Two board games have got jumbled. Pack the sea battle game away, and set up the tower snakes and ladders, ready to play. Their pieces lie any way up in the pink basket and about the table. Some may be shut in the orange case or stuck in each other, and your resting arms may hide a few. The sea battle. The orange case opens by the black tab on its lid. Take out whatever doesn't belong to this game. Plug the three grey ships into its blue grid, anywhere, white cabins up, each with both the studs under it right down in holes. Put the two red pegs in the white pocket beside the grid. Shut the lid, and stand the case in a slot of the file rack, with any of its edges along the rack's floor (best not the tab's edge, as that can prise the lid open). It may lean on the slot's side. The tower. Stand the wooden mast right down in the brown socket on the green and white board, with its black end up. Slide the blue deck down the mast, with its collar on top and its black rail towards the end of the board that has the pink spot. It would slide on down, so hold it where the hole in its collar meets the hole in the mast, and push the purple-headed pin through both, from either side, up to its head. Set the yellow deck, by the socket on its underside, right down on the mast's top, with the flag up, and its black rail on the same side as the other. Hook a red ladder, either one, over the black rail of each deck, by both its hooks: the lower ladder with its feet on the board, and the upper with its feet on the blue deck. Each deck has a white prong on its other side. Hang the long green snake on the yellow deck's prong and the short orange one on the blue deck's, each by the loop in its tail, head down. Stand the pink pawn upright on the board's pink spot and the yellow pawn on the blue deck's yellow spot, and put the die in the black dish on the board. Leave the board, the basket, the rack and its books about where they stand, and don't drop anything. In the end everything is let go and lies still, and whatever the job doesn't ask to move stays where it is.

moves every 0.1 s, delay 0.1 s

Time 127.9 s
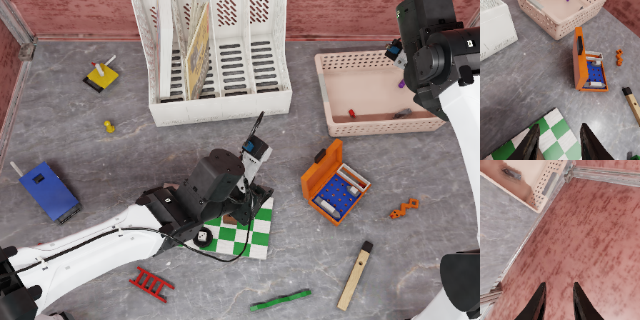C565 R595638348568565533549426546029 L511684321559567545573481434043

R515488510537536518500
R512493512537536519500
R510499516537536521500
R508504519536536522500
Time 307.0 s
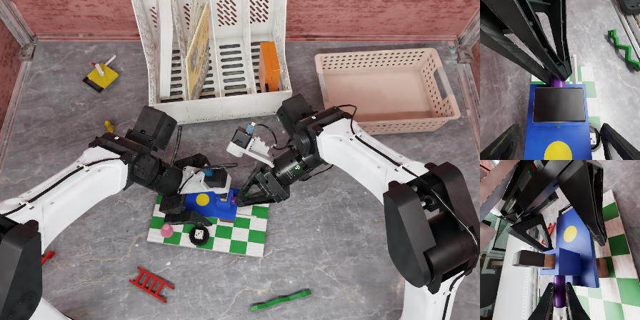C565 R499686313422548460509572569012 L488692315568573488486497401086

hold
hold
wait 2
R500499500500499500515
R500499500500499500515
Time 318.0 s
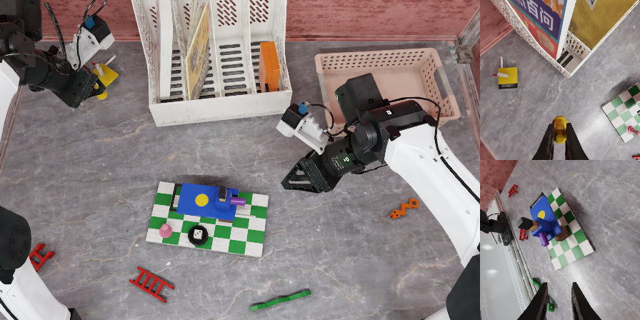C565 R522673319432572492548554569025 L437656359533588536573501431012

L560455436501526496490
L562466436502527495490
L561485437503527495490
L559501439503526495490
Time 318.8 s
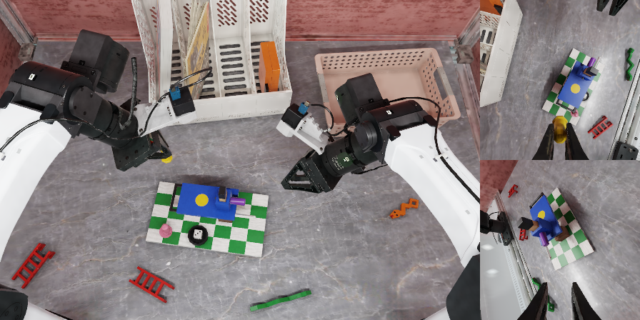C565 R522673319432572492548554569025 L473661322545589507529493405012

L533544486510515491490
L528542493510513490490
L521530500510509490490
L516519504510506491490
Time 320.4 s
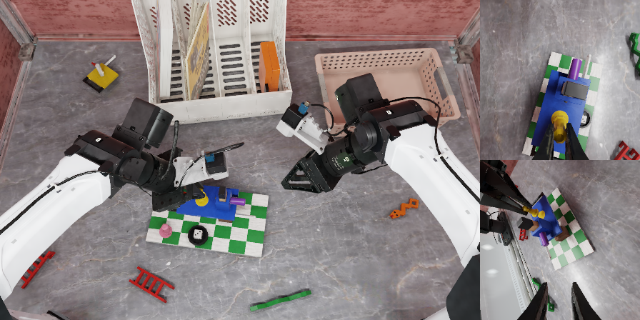C565 R522673319432572492548554569025 L482682316553584505513498401012

hold
L500506500
L500511500
L500514500
L500514501
L500510502
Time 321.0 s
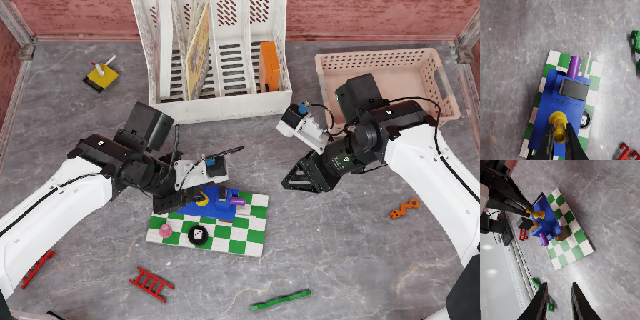C565 R522673319432572492548554569025 L482685316553584505513498401012

L500507502
L500505502
L500505502
L499504501
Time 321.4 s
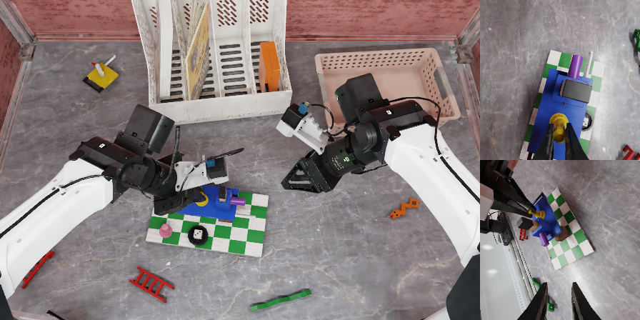C565 R522673319432572492548554569025 L483685316554584506513499401012

L499505501
L499505501
L499505501
L499505500
L499504500
L499502500
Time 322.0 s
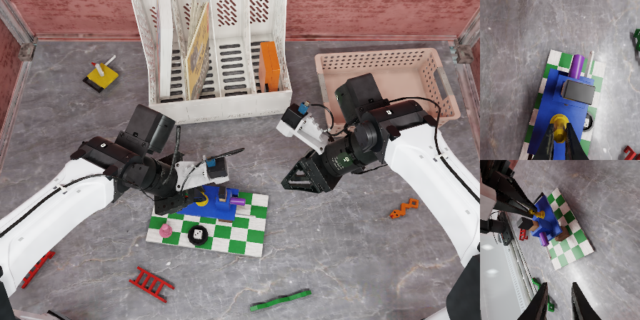C565 R522673319432572492548554569025 L483686316553584505513498401012

hold
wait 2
L499500500500500501525
L499500500500500501525
L499500500500500501520
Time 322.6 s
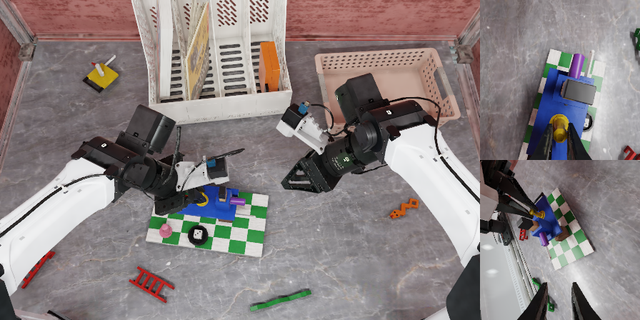C565 R522673319432572492548554569025 L483686316553584505513498401033

hold
hold
hold
hold
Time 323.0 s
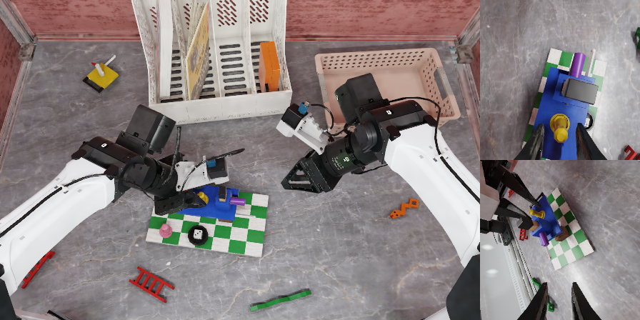C565 R522673319432572492548554569025 L482687316553585506513498401034

hold
hold
hold
hold
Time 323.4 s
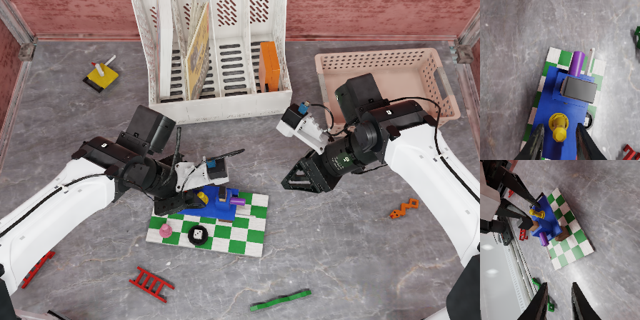C565 R522673319432572492548554569025 L482687316552585505513498401034

L501499502
L501499502
L501498502
L501498501
L501498501
hold
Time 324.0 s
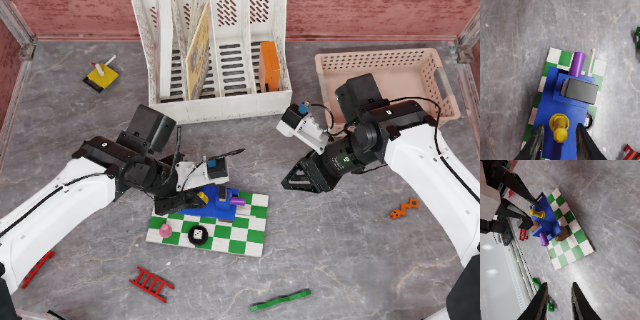C565 R522673319432572492548554569025 L482687316552585505513498401034

hold
L497490500503499498500
L494480500506498497500
L486466503509496494500
L479455506512495492500
L462458522510490491500
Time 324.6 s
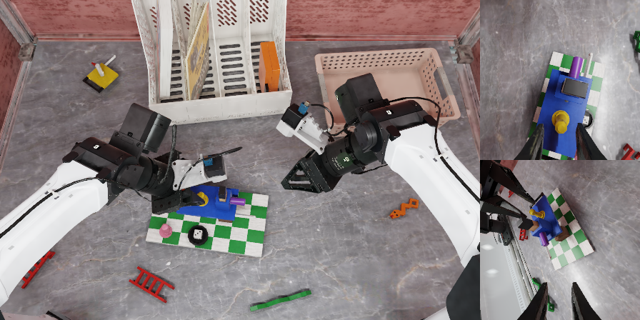C565 R522673319432572492548554569025 L480679318555582513516505401034

L452465534507488490500
L445476545505486490514
L445484548504488489514
L447496548503489488519
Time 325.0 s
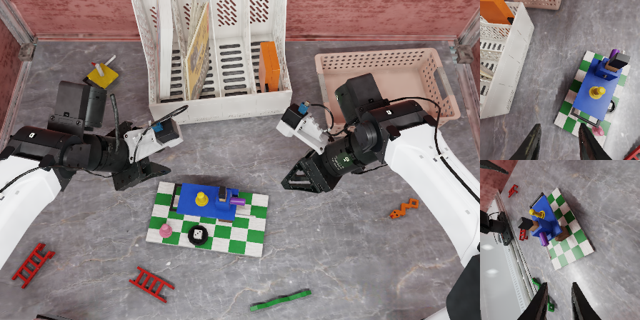C565 R522673319432572492548554569025 L461670332557576531536511407046

L448502550503490488513
L449504552505490488518
L450503556508490488512
L451506558509489488517
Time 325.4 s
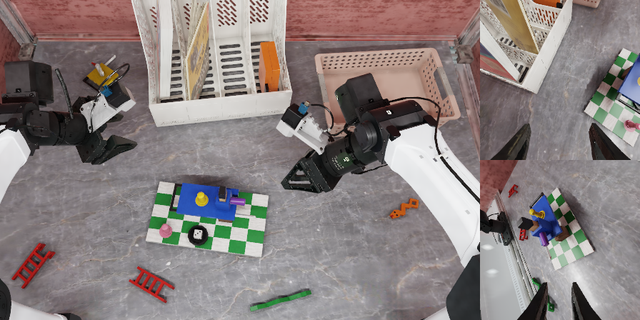C565 R522673319432572492548554569025 L442674349558571540552506415068

L451509559509489488512
L452513560509489489516
L451516561509488489511
L453521560509487489507
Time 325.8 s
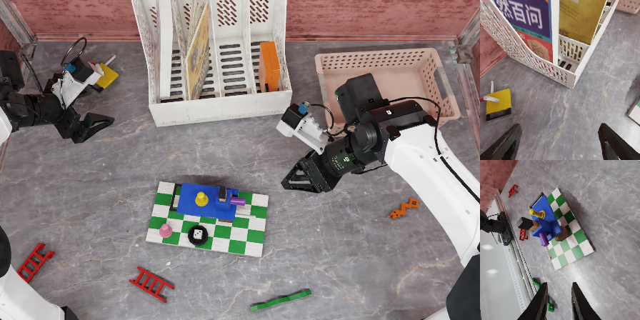C565 R522673319432572492548554569025 L425681367557565551563506423087

L454526560509486488500
L459532557508487489500
L463536556508487489500
L473535547508489491500
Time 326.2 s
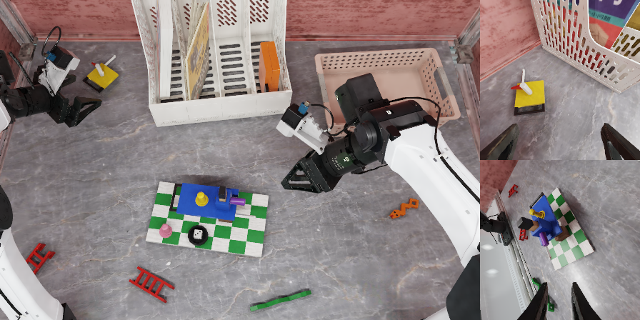C565 R522673319432572492548554569025 L411695385554558561574502433088

L481533539507491492500
L488516525507494494500
L492500516507497496500
L494490509506498498500
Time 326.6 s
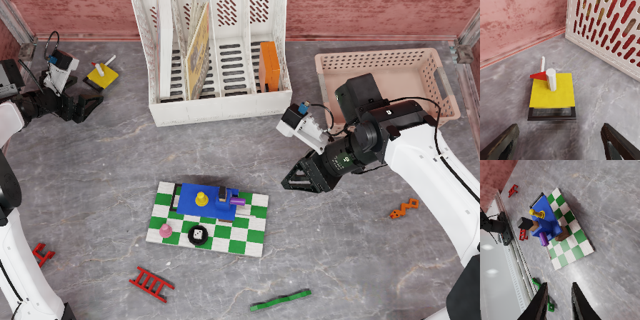C565 R522673319432572492548554569025 L407706393552554566579499439088

L495489506505499498500
L496491504504500498500
L496492504504500499500
L497493503503500499500
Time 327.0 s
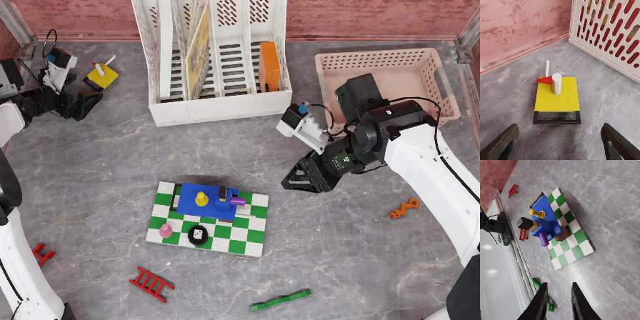C565 R522673319432572492548554569025 L407704394551552568580500440088

L497496501
L499498500
hold
hold
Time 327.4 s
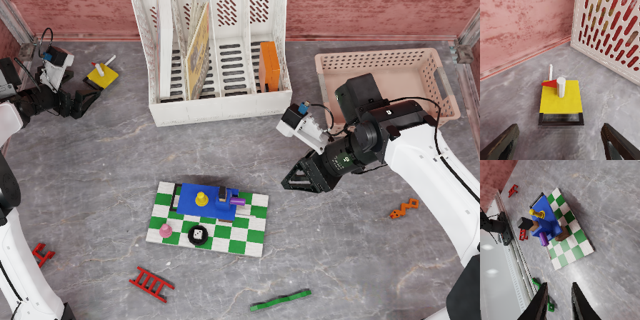C565 R522673319432572492548554569025 L406703394552550569580501440088

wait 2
L506506506
L511511513
L513515517
L515520516
L515522513
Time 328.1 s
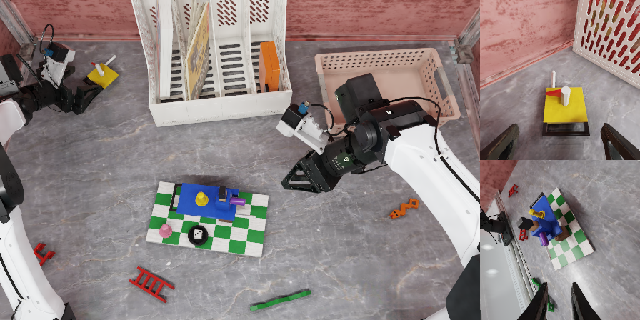C565 R522673319432572492548554569025 L408704398553548570579501439088

L512520513498498501500
L506515510498498501500
L502512506498498502500
L500510503498498502500
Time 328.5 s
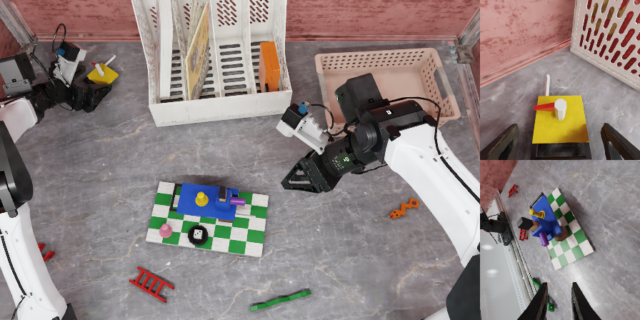C565 R522673319432572492548554569025 L411707401553548569579500439088

L500511502498498502500
L500512501498498502500
L501511501498498501500
L501510501
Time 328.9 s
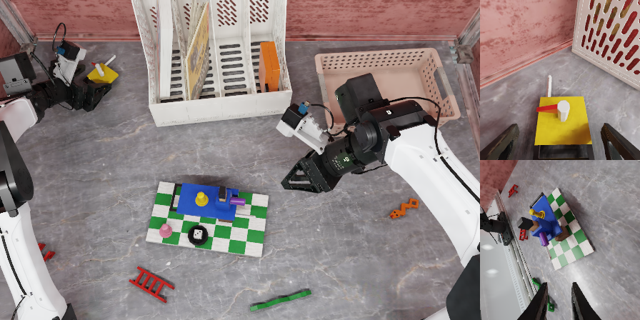C565 R522673319432572492548554569025 L411707401552549570580501440088

L502508500
L501504500
hold
hold
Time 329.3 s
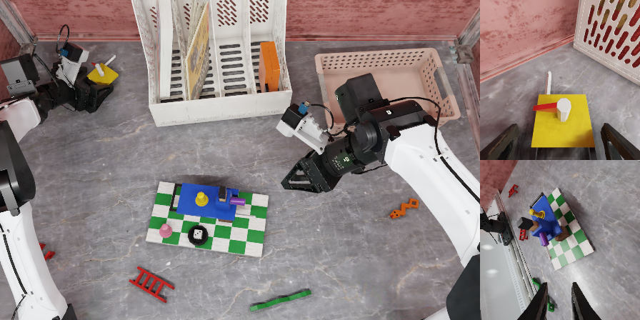C565 R522673319432572492548554569025 L411709402551550570580500440088

hold
L500501499500500500460
L500501499500500500460
L500501499499500500460
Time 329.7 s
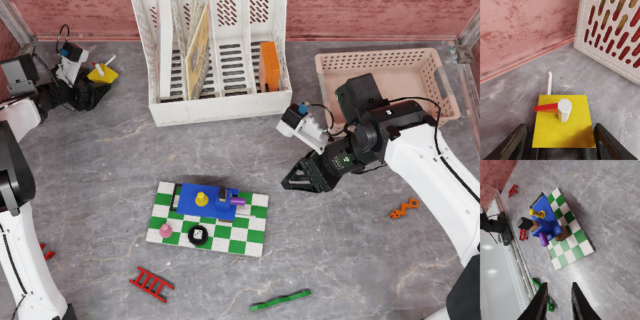C565 R522673319432572492548554569025 L411709402551550570580501441058

L500501498499500500460
L501501498499500500460
L501501498499500500460
hold
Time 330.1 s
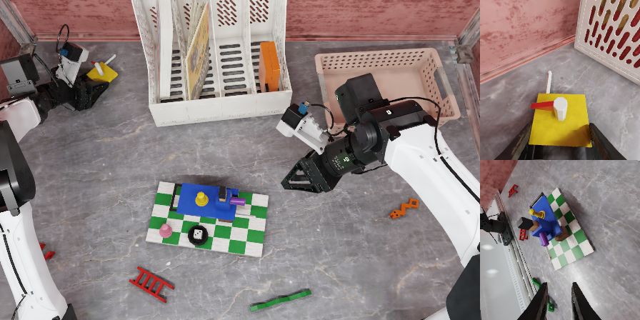C565 R522673319432572492548554569025 L411709402551550570580501441058

L501501498
L501501498
hold
hold
L501501498
L501501498
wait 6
R509493493502503494500 L501486497
R517487487504507488500 L502472496498501499490
R523490481506510484500 L506446493499503499490
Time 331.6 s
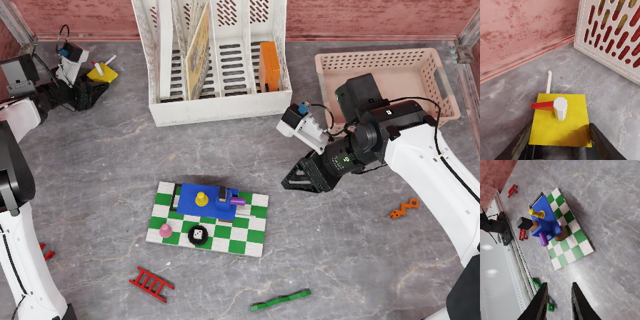C565 R523673318434574493551552569025 L412709400551552568581498441058

R527495476506511482500 L509420492502506500490
R522504482503509486500 L513398492507508501490
R516509492500507489500 L516383492511511502490
R511510498499505493500 L523383485512513501490
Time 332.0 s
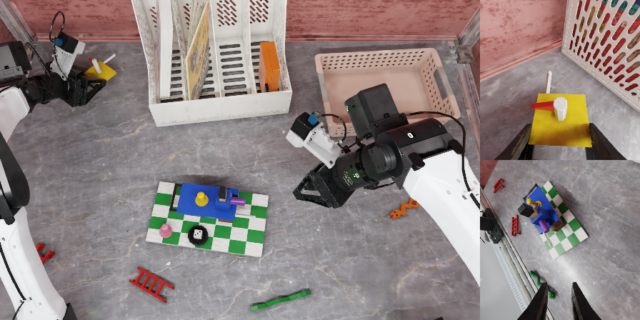C565 R528669313442581502560541568025 L414691396554556563579494438058

R508508498499504495500 L528392478510515500490
R506507497499503496500 L532406471508515499490
R506505498499502496500 L533414468507516498490
R504503499500501497500 L536418464507516498490
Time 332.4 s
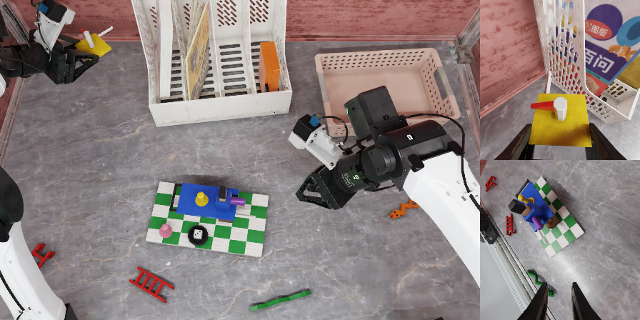C565 R529671313445583502563540566025 L423665388561554558571496430058

R503501499 L538418461508517498490
R501500499 L543418455509518498490
L547418450509520498490
R500499499 L550424445510521497490
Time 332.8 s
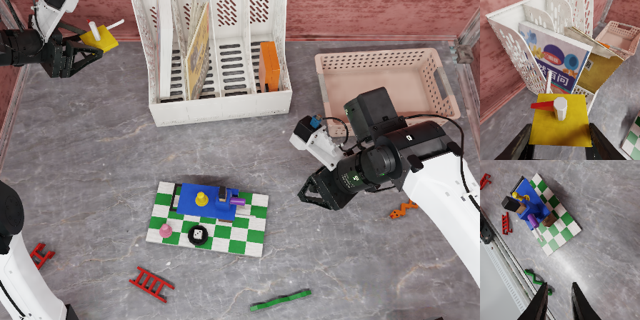C565 R530671313446584503564539566025 L434647377569554549560496420058

L552430442509522497490
L554441437509522496490
L555446437509522496490
L556457434509523496490
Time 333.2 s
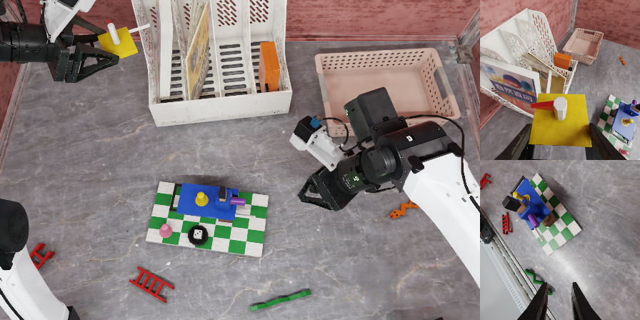C565 R530671312446584503564539566025 L451632359577553535543498410058

L557467434509523495490
L556485436509523495490
L555496440509522494490
L551508447511521494490
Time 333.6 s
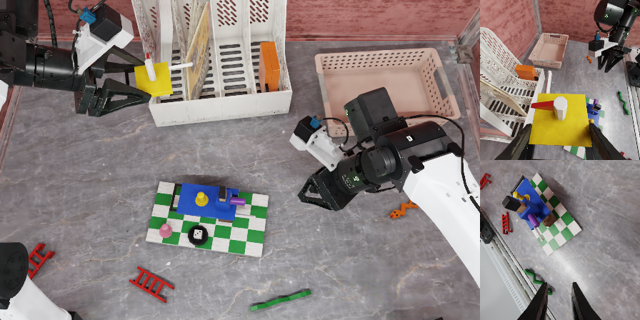C565 R530671312446584503564539566025 L469631336584553515521495402058

L548516456513520493490
L542528466514518492490
L538536474515516492490
L531542484515514491490
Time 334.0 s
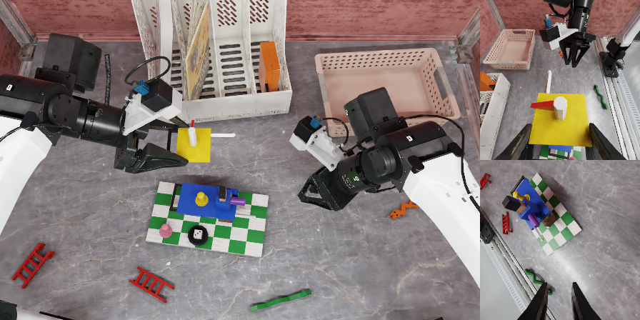C565 R530671312446584503564539566025 L483648318585553497501492400058

L527544491516512490490
L519530502516509490490
L515517508516506490490
L512502514516504489490
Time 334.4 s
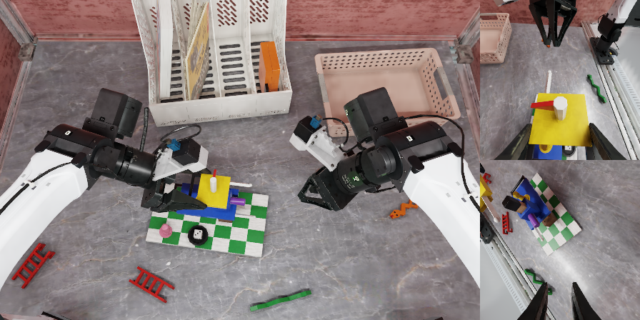C565 R530671312446584503564539566025 L487667312584553490493494400058

L510501513513503490490
L509495512511503491490
L507491511509503493490
L506491510507502495490
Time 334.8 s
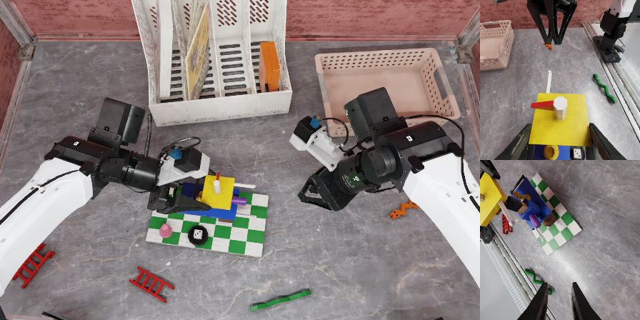C565 R530671312446584503564539566025 L488669313587549492491500400058

L505491509506502495490
L505491509506502495490
L505491509506502495490
L505491508505502495490
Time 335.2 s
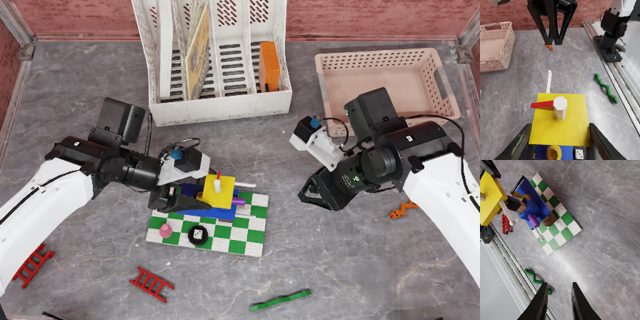C565 R530671312446584503564539566025 L489670313587549493491502400058

L504491506504501496490
L503491504503501497490
L502492503502501498490
L501494502
